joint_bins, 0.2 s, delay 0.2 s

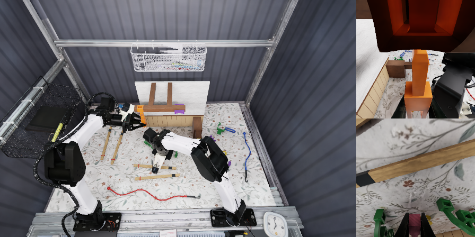R joints 50 123 93 -52 9 -109, 310 15 39, 22 1 -98, 36 93 9, 13. L joints -5 105 85 -42 80 61, 374 103 260, -1 -99 -16, -100 1 0, 25. Camera -131 -53 891, 64 -2 -77, -2 -100 0

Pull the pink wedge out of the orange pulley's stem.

128 129 128 128 129 129 0 128 128 128 128 128 128 0
